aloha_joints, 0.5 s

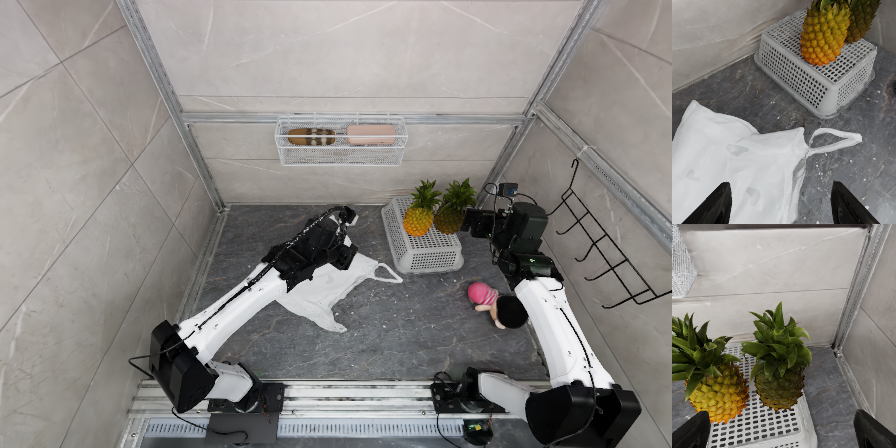R joints -5 68 65 -16 1 -1, 393 -341 348, 94 -9 -32, -9 -100 0, 92. L joints -40 80 74 -29 -2 -1, 327 35 286, 64 -50 -58, -62 -79 -1, 62. Camera -120 68 897, 65 0 -76, 0 -100 1
[-0.694, 1.404, 1.299, -0.510, -0.039, -0.012, 0.66, -0.082, 1.179, 1.142, -0.287, 0.017, -0.009, 0.99]

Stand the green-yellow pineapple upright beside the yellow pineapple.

[-0.694, 1.404, 1.299, -0.510, -0.039, -0.012, 0.66, -0.082, 1.183, 1.141, -0.287, 0.017, -0.013, 1.00]
